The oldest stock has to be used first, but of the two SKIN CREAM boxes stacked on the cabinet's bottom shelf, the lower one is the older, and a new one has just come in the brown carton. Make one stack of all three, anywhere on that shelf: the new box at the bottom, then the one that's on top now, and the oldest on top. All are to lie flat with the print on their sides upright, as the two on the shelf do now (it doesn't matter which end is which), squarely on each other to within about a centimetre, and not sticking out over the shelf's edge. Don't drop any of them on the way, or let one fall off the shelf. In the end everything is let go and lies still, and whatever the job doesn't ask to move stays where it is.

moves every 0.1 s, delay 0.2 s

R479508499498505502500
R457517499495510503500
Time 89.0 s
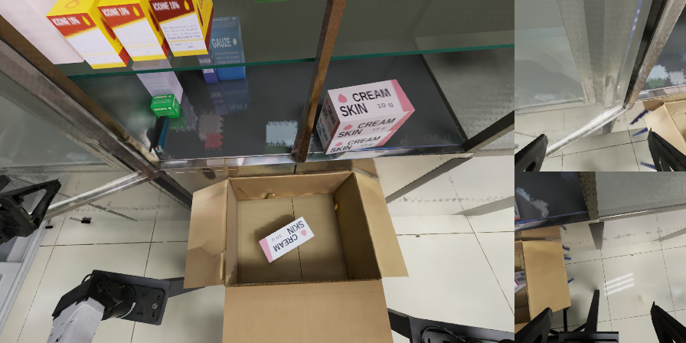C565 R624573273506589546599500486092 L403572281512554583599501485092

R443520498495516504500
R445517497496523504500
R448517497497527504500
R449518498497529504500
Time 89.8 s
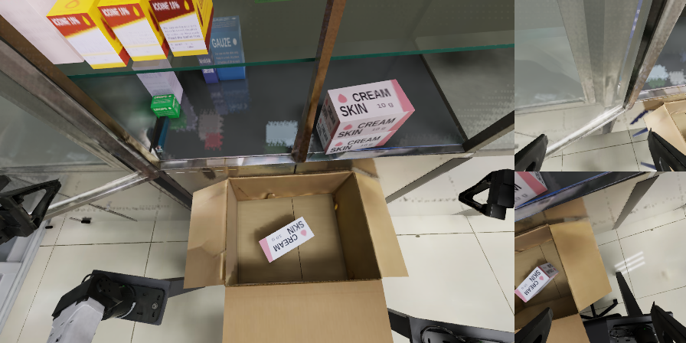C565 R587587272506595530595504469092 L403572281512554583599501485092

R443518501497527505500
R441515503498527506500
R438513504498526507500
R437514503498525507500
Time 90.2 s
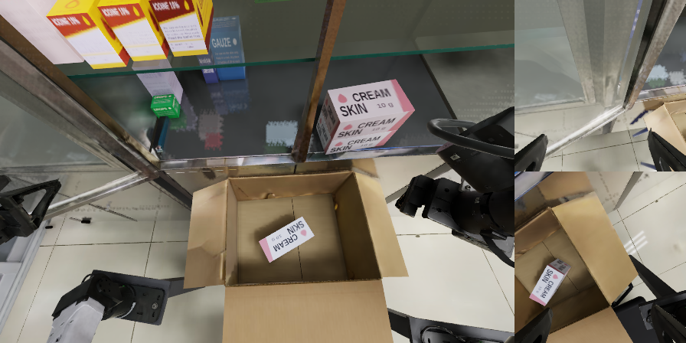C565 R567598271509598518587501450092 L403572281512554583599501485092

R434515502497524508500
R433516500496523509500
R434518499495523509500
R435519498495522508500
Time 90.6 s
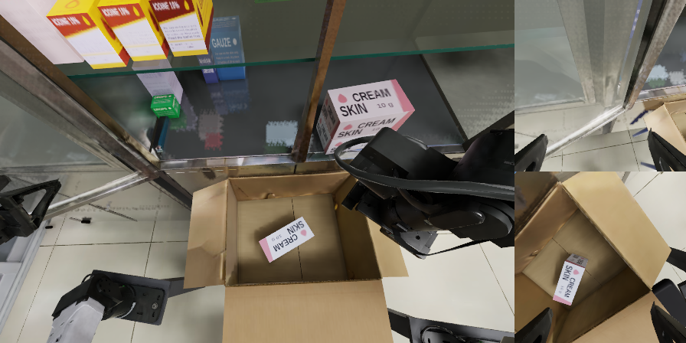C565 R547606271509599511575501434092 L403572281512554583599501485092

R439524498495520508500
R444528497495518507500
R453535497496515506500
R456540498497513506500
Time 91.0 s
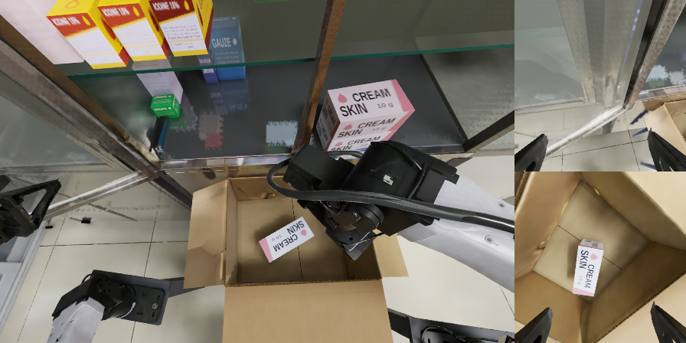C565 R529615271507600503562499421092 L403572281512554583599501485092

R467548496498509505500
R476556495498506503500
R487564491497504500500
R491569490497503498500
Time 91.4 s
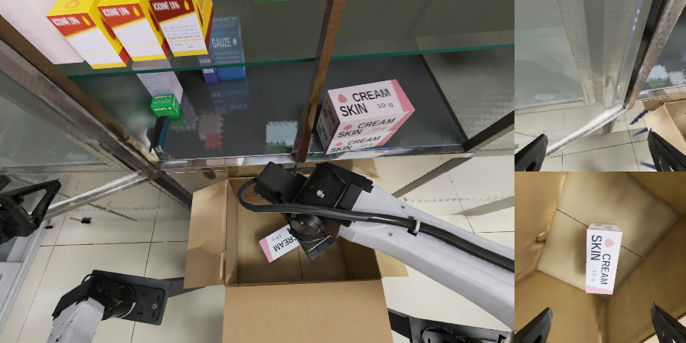C565 R516629272500600502553502415092 L403572281512554583599501485092

R495548491497502498500
R498524492498501498500
R497506496
R495501498
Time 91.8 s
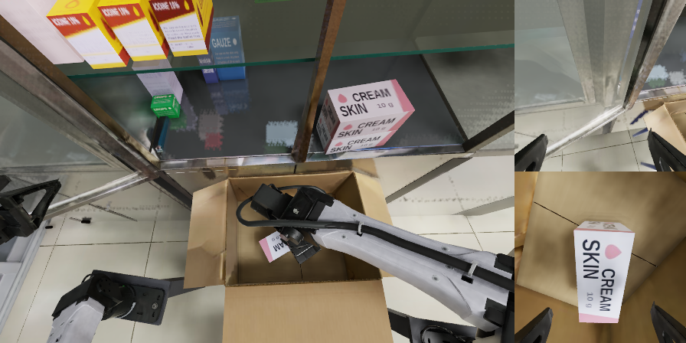C565 R514648270502600500551499414092 L403572281512554583599501485092

R496502497
R496501497
R496501497
R496501497
R496501498
R496501497
R496501498
R496501498
R495501498
R495501498
R496501498
R495501498
R496501498
R496501498
R496501498
R496501498
R496501498
R496501498
R497501498
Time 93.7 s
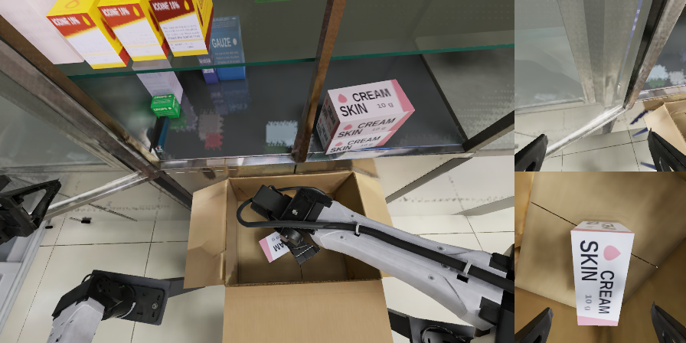C565 R513649270502600500551499414092 L403572281512554583599501485092

hold
hold
hold
R498515500500501501500
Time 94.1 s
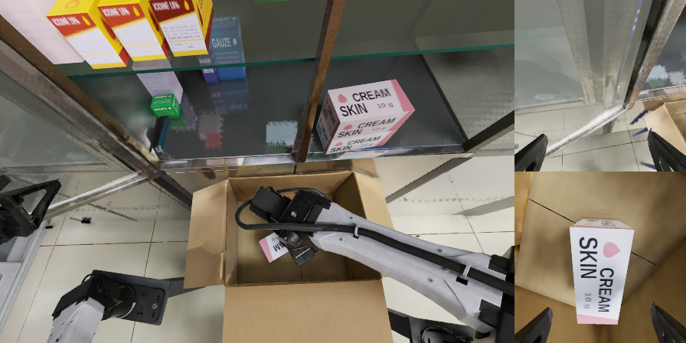C565 R513649269502600500551499414092 L403572281512554583599501485092

R497530499
R501541497
R504545495497501497500
R504533496498501498500
R504521497
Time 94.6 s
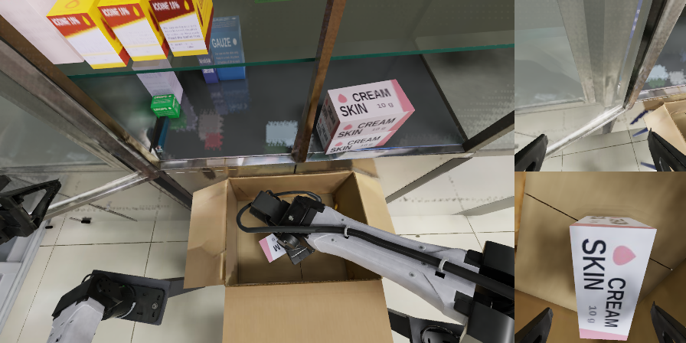C565 R511657270499600502550502413092 L403572281512554583599501485092

R502509498
R502505498
R502505498
R502505498
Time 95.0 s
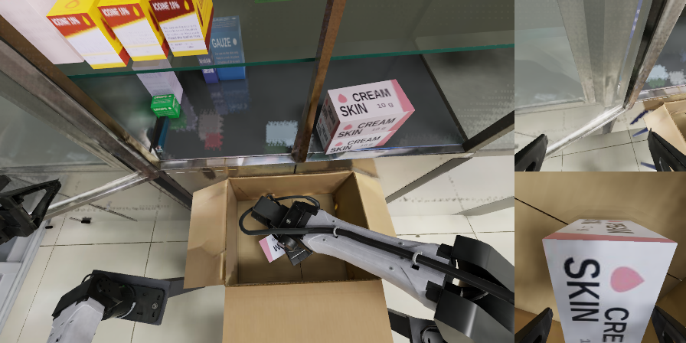C565 R512663269499600501549501413092 L403572281512554583599501485092

R502504498499500499466
R502504498499500499466
R502504498499500499484
R502504498499500498494
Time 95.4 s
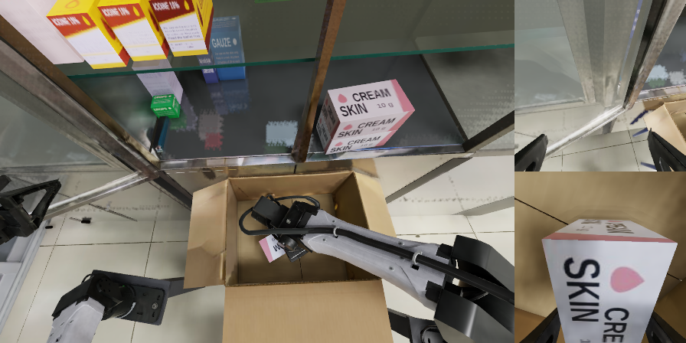C565 R511663269499600501549501413069 L403572281512554583599501485092

R502504498499500498495
R502504498499500499495
R501489499499500499505
R502475498
R500460499
R494447504502499502500
R485450510505499507500
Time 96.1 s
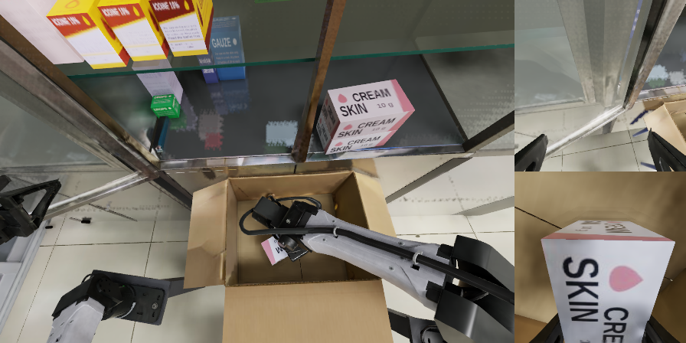C565 R514663267504600497549496413064 L403572281512554583599501485092

R481456513506499510500
R483462512506500509500
R484465511505500508500
R485466511505500508500
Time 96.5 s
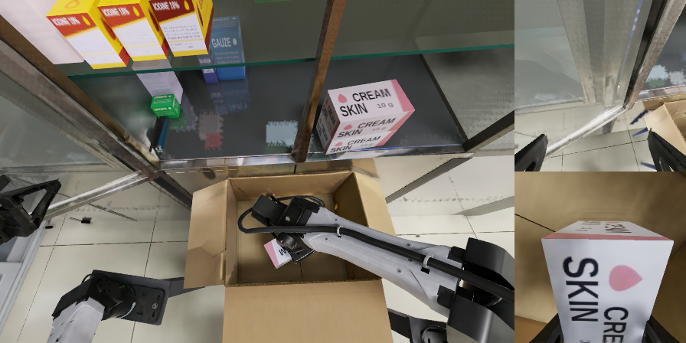C565 R516659266507600495549492413063 L403572281512554583599501485092

R485466510505500508500
R486468510505500508500
R486467510505500508500
R486468510505500508500
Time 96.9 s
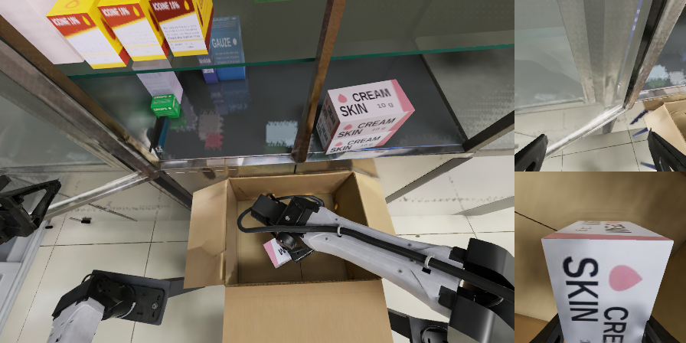C565 R515658267507600496549493413063 L403572281512554583599501485092

R486467510505500508500
R486467510505500508500
R486468510505500508500
R486467510505500508500
R486468510505500508500
R486468510505500508500
R486467510505500508500
R486467510505500508500
R486468510505500508500
R486468510505500508500
R486468510505500508500
R486467510505500508500
R486467510505500508500
R487470509505500507500
R489474508504500506500
R491477507503500505500
R491477507503499505500
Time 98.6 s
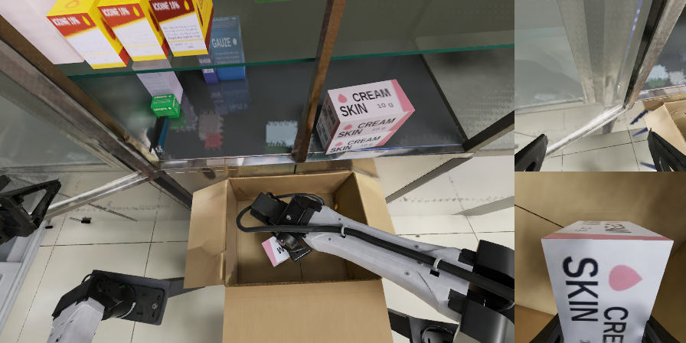C565 R514656267505600497549495413063 L403572281512554583599501485092

R491477507503500505500
R491478507504500505500
R491478507503499505500
R492461511502492504500
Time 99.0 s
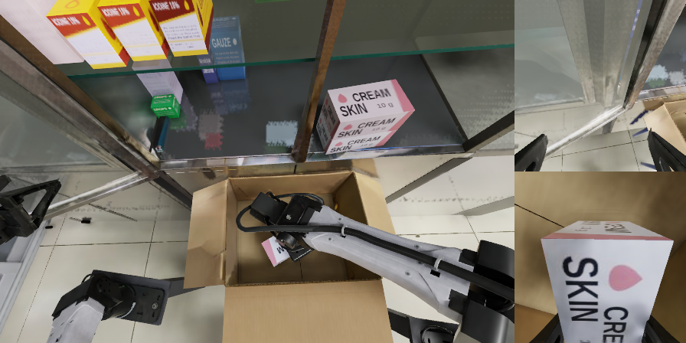C565 R514655267505600497549495413063 L403572281512554583599501485092

R492444516501485503500
R491429519502469505500
R492426519502456507500
R502426515503444506500
R506425513504436506500
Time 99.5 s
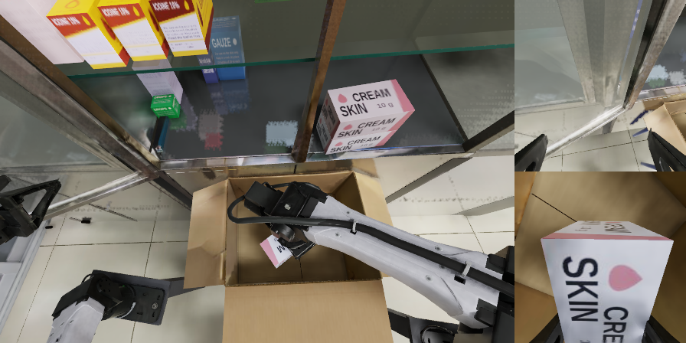C565 R513641268507600495563492423063 L403572281512554583599501485092

R512424511505431506500
R517420510508427506500
R527422510509425506500
R536427509511424504500
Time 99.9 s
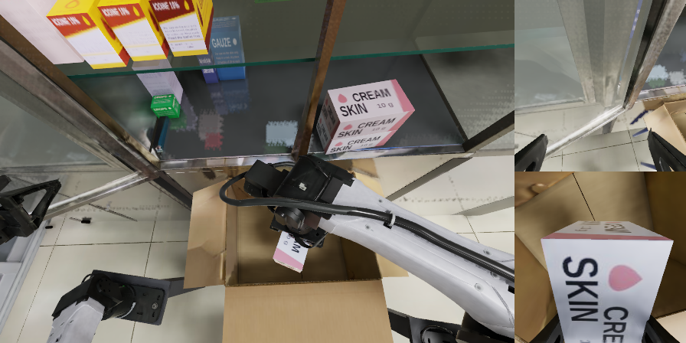C565 R516624269508600496595491471063 L403572281512554583599501485092

R548438510513424500500 L520505504504506498460
R559450508515423496500 L541510507507511496460
R567464506517424490500 L554516508508513493460
R569473507520425487500 L550519508506508491477
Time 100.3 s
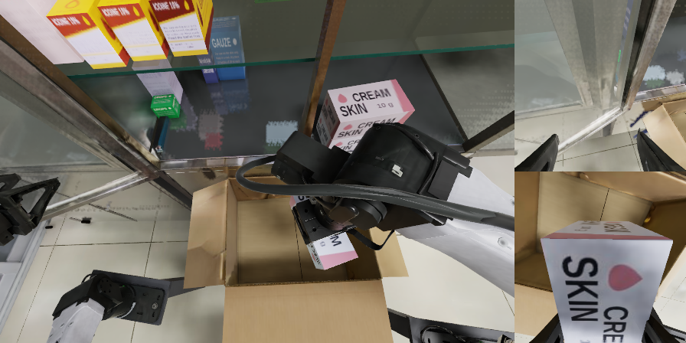C565 R527604269502600506591496541063 L407573282517551584597503478062

R572479509526432482500 L544521511504504490489
R575482512531439480500 L541521513504502491500
R577485514537451477500 L540521514505502492500
R578488515540462476500 L542520514506503493500
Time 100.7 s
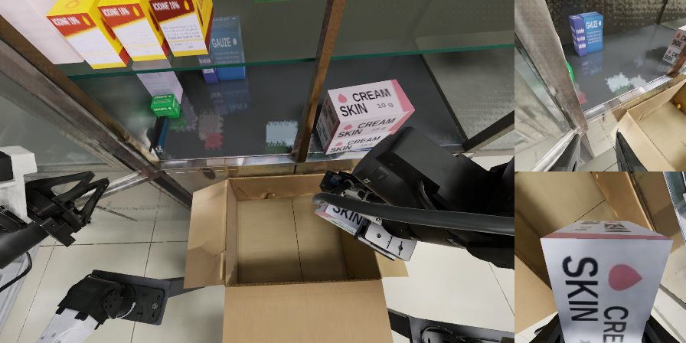C565 R547598269497596528545477586063 L430577284544538582588501453031

R578491516542475477500 L544520514506505494500
R578494517542485479500 L547523515505507495500
R576496517540493482500 L549526516505509497500
R573499516539498485500 L551526515505511498500
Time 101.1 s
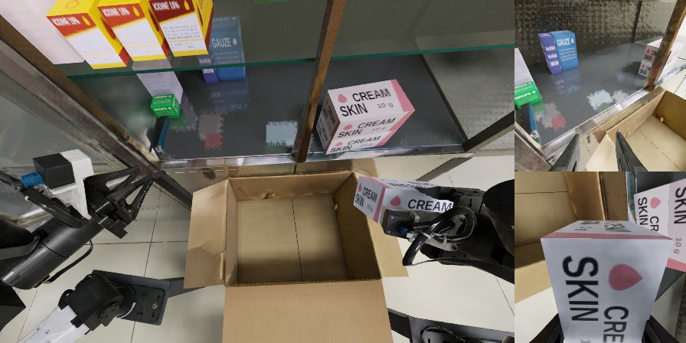C565 R569596274491575566512435575063 L448581288557523579581499442031

R560503516535499487500 L552524517504512499500
R546508514531497489500 L553523519504513500500
R526511515525493491500 L553520524503514500500
R513513515521491493500 L554519527502515501500
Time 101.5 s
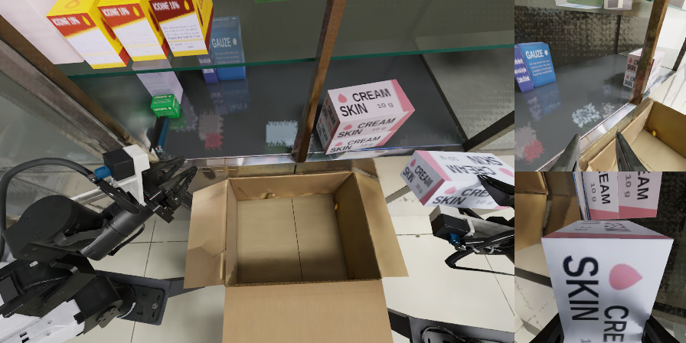C565 R593596282499536593508407536063 L465585295567512574574499433031

R501508510512490494500 L537507517502511501500
R496505504504492495500 L521491508504507499500
R494500500501494496500 L509481502505504497500
R497491501504497498500 L507482503504502497500
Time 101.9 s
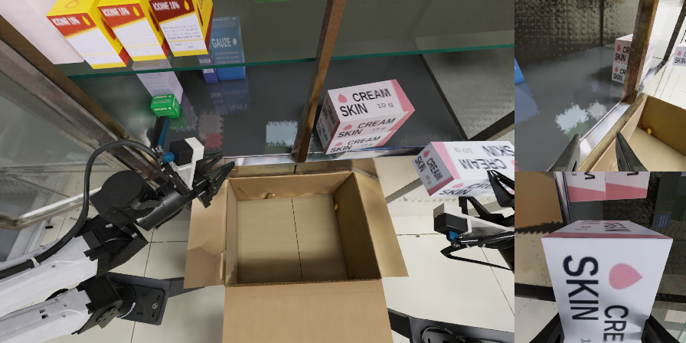C565 R600600286497516599503401516063 L479596302575515565565500424031

R499490501504498498500 L506484503504501498500
R500491501504499499500 L505485504504501498500
R500491501504499499500 L504485504504501498500
R501491501504500499500 L504485504503501498500
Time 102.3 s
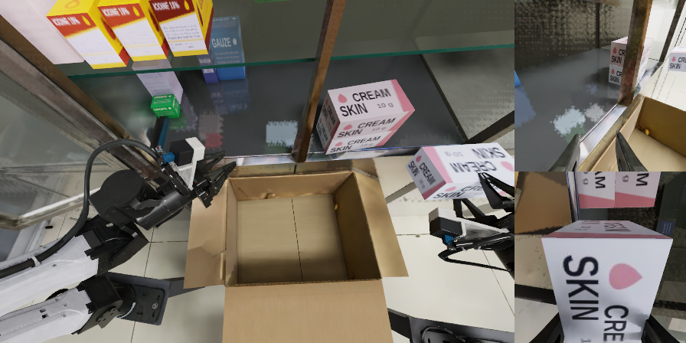C565 R598602286493517598501402518063 L480595302576514563564500423031

R501491501504500499500 L505485504503501498500
R501491501504500499500 L504485504503500498500
R502490501504500499500 L504485504503500498500
R502491501504500499500 L504486504503500498500
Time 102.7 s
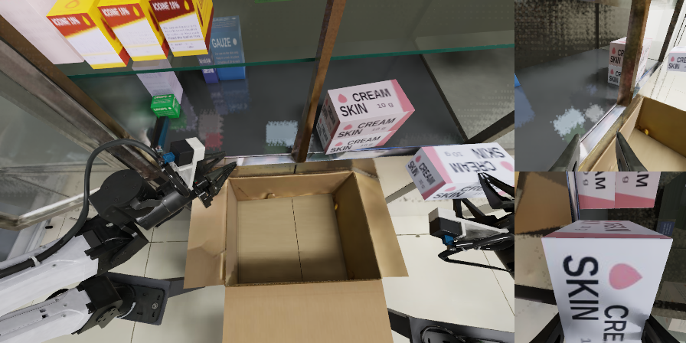C565 R598602286493517598501402518063 L480595301577514563563500423031

R501492501503500499500 L504486505503500498500
R501492501503500499500 L504486505503500498500
R501493501503500499500 L504486505503500498500
R501493501 L504486504503500498500
R501493501 L504486504503500498500
R501493501 L503490503
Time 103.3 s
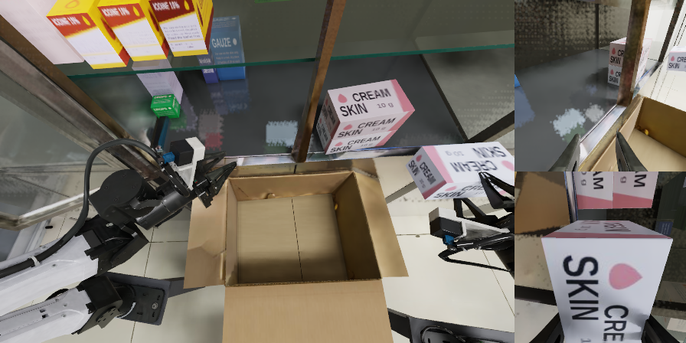C565 R598601286493516598501401517063 L480594302577514563563500423031

R501493501 L502492503
R501495500 L502492503
R501495500 L502492503
R501495500 L503492503
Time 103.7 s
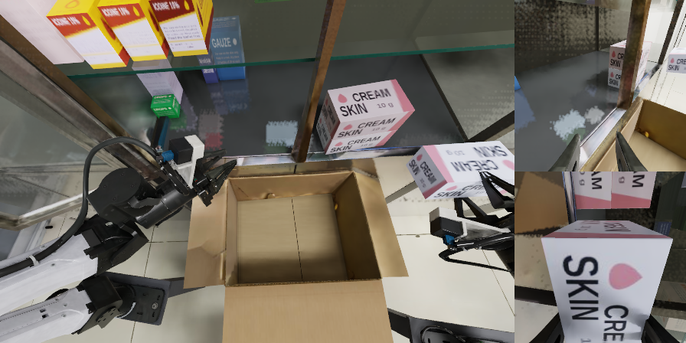C565 R598601286493516599501401516063 L481593302577513563563501423031

R501495500 L503492503
R501495500 L503492503
R501495500 L502491503
R501497511504500499500 L512491515502502499500
R501500522505500500500 L521493525502503499500
R501508528503500500500 L526495531501505499500
R500517529500500499500 L526496532501505499500
R500512530502500499500 L527494532501506499500
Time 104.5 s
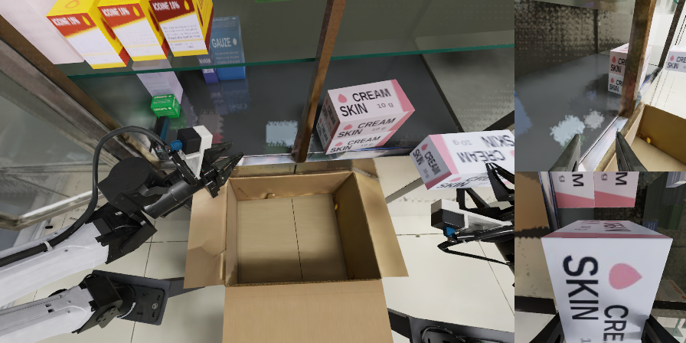C565 R599598291494508599501400508063 L485592307578512562562501422031

R500508530503499500500 L527494531501506499500
R500505532504500500500 L527495531501506499500
R499499535506499500500 L527496531501506500500
R499494537507499500500 L526498531501506500500
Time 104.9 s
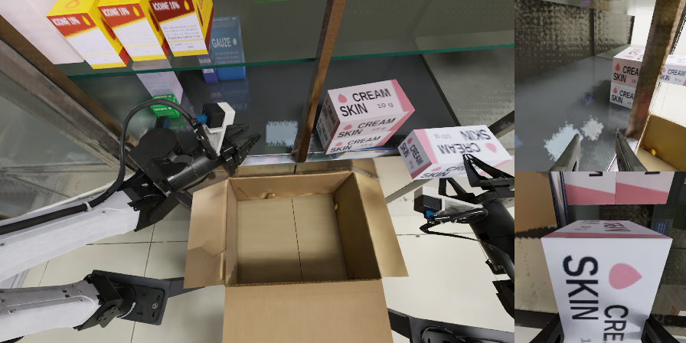C565 R599605300494508600501400508063 L495591318581511558558500419031

R500497528505500500500 L526499531501506500500
R500500519504500500500 L526501532500506501500
R500500513503500500500 L525502532500506501500
R500501511503500500500 L526500532500506500500
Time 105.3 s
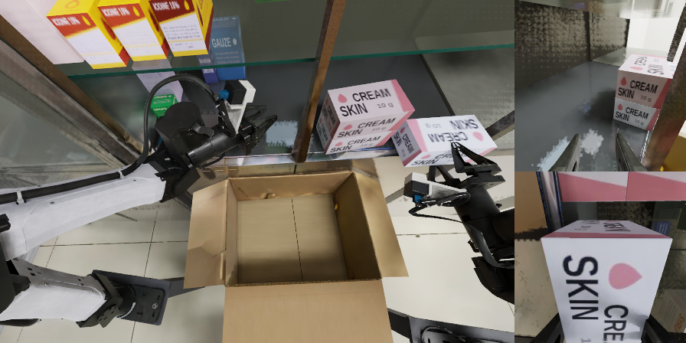C565 R599608308494504600501400504063 L504590328584510553554501416031

R500501509503500500500 L526500532500506500500
R500503508 L526501531500506501500
R500507507 L528502529500507501500
R500511506 L530502527500509500500
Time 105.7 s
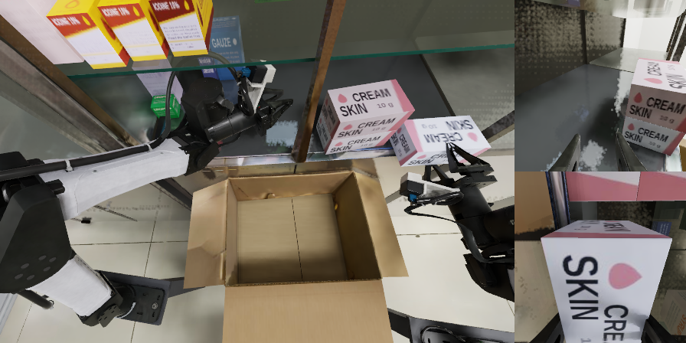C565 R599610310494502600501400502063 L514590339587510548549501413031

R500511505 L524503520500508500500
R500510504 L524504513500508500500
R500509504 L523504509500508501500
R500509504 L524503507500508500500
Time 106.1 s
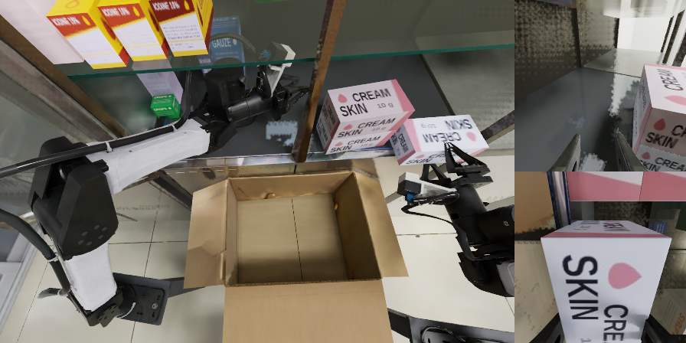C565 R599611310494498600500400498063 L524590347590510542542501409031

R500509504 L517505503500507501500
R500509504497500500529 L515506501499506501500
R500508504497500500529 L515506500499506501500
R500508504497500500516 L515505501500505500500
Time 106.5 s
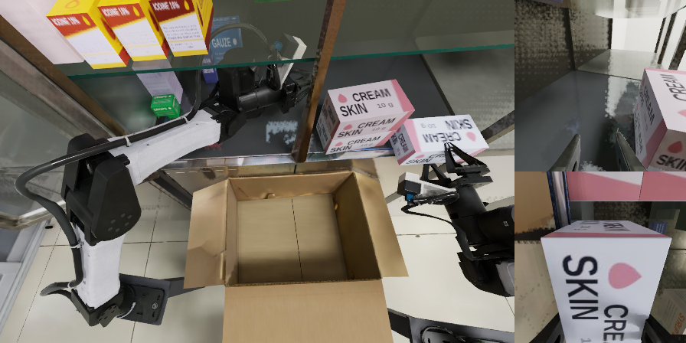C565 R599611310494498600500400498070 L529589351593510536536501407031

R500508504497500500500 L514507499500505501500
R500508504497500500500 L514508498499505501500
R500508504497500500500 L515508497499505501500
R500508503497500500500 L515507496499505501500
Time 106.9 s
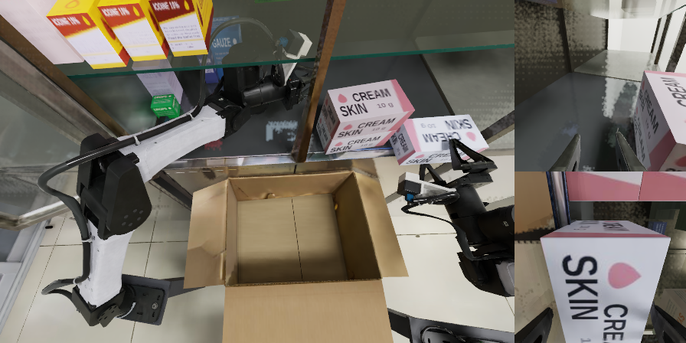C565 R599611310494498600500400498091 L532589352594509533533501406031

R500507502 L515508496499505501500
R500504501 L512508496499504501500
R500503501 L509508496499503501500
R500503501 L507508496
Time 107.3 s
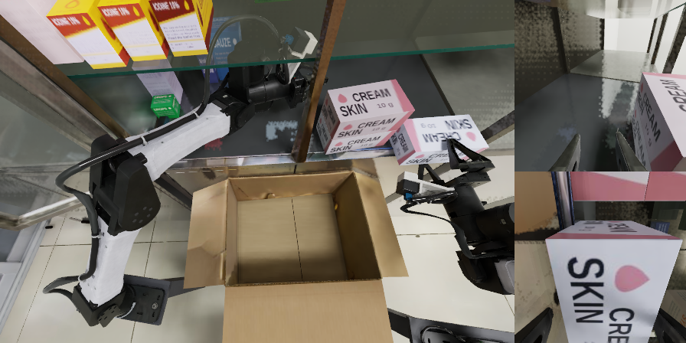C565 R598612311494499600500400499091 L535589352595509530530501405031

R500503501 L506507496
R500502500 L506508496
R500502500 L505508496
R500502500 L504506497
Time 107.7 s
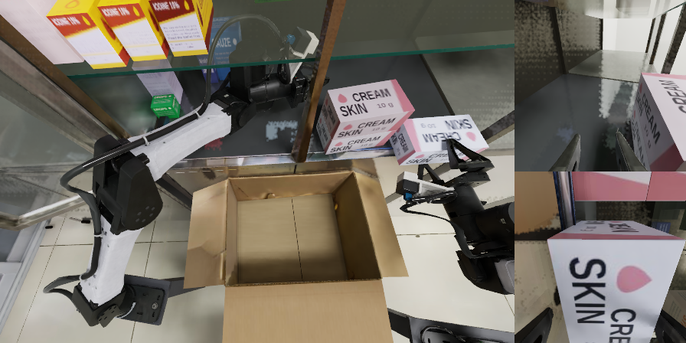C565 R598612311494499600500400499091 L536589352595509529529501404031

R500502500 L504506498
R500502500 L504506498
R501502500 L504506498
L503506498
L504506498
L503505498
L503504498
L502504498
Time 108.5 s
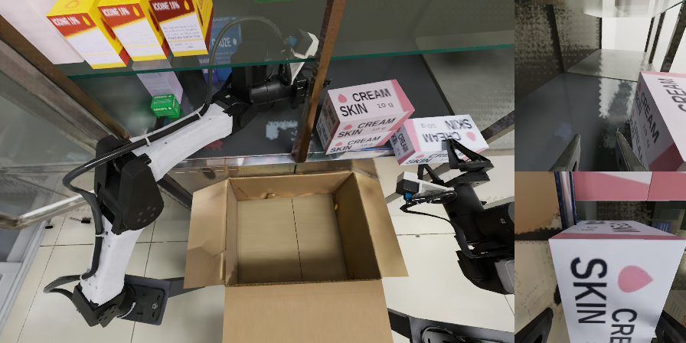C565 R599612311494500600500400500091 L536590352595510528528500404031

L502503499
L502503499
L502503499
L502504499
L502504499
L502503499
L501502499
L502501498
L501502498
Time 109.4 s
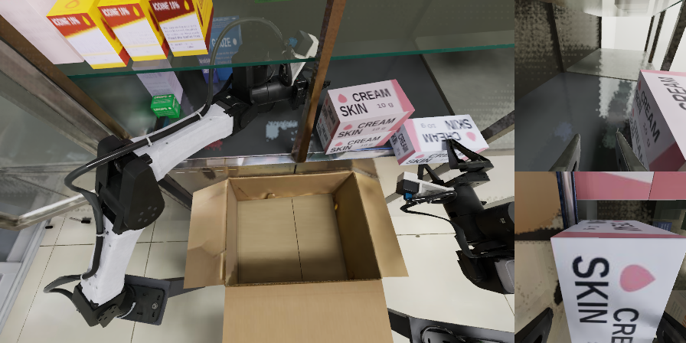C565 R599612311494500600500400500091 L536590352595510528528500404031

L501502499
L501502499
L501502499
R500499489498500500500 L503501492500504500500
R501499477497501500500 L506501486500508500500
R502494466498502500500 L508500480500512500500
R502494460497502500500 L509500477500513500500
R504492472 L509499476500514500500
R504487484 L509499476500514500500
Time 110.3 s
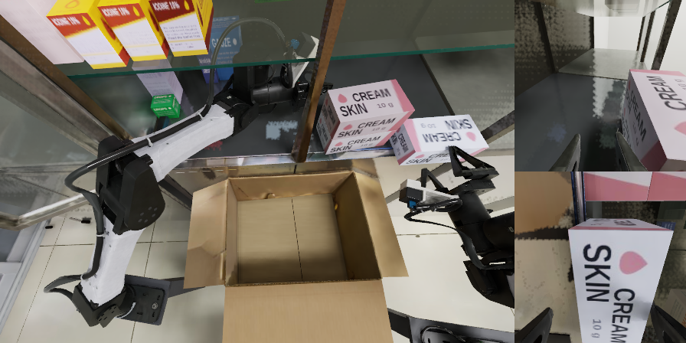C565 R599613305494505600500400505092 L538590348597510521521500402031

R503490493501502501460 L508498476500514500500
R502492495501502501460 L508499476500514500500
R502491496502501501460 L509499474501515500500
R502490498502502501462 L510499472501516500500
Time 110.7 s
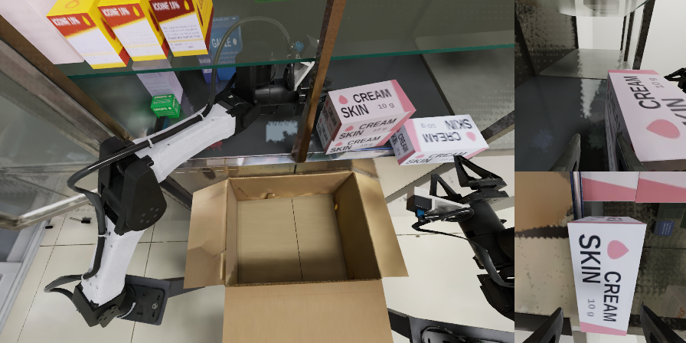C565 R600611301494507600500400507062 L540589342599510509509500400031

R501491507502501501473 L509500477500512500500
R500490517503501501491 L507500483500508499500
R500491526503501501500 L505501489500505499500
R500493528 L503502492500504500500
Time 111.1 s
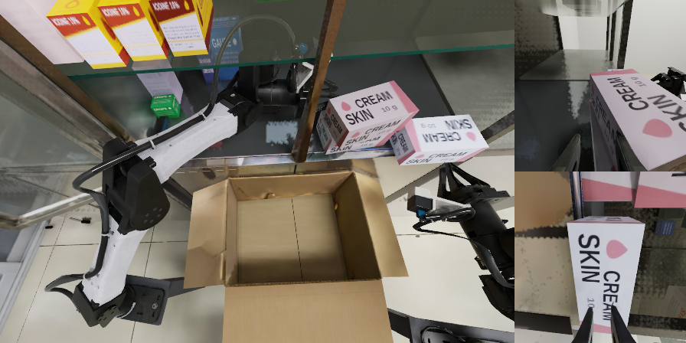C565 R599610301494508600500400508015 L541589337599510498498500400031

R500492528503501501500 L503502492500504500500
R500491528503501500500 L503501493500503500500
R501490529503501500500 L503501493
R501491529503502500500 L503501494
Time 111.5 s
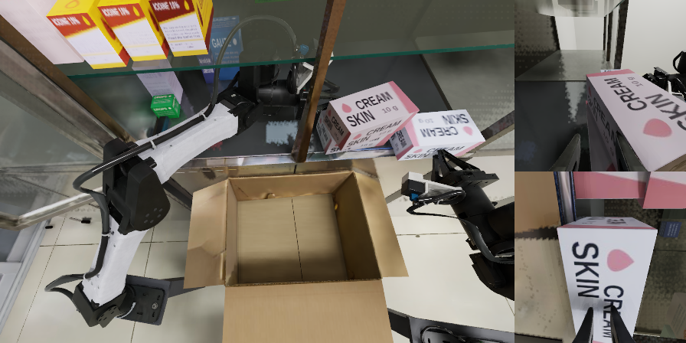C565 R599611310494508599500400508014 L542589336599510496496500400031

R501493529503501500500 L503501494
R500494528 L503501494
R500494523 L503501494
R500494518 L503501494
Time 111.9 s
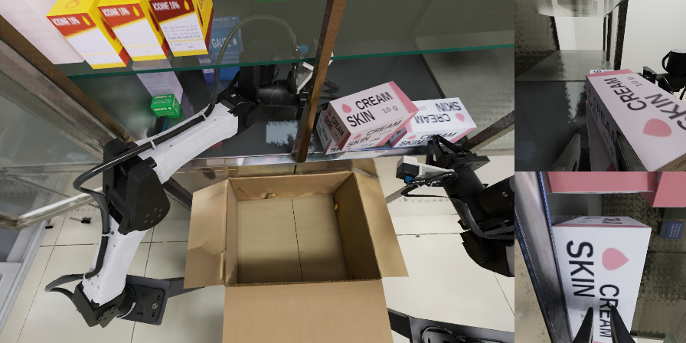C565 R599610320495507600500400507014 L542589336599510496496500400031

R500494512 L503501494
R501494509 L503502495
R501495505 L502501496
R501495504 L501502498
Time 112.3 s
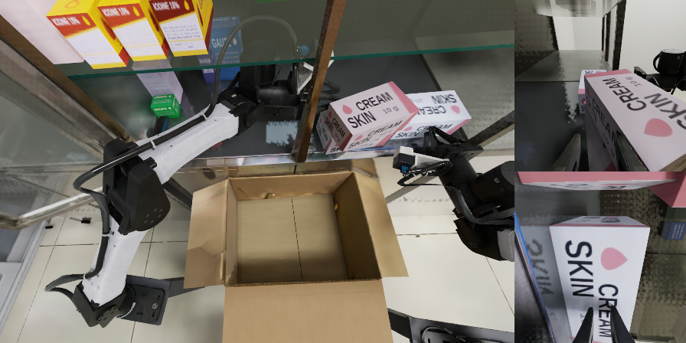C565 R599610325495506600500400506014 L542589335599510495495500400031

R498490479
R496484456
R491479438
R485475436503499500500
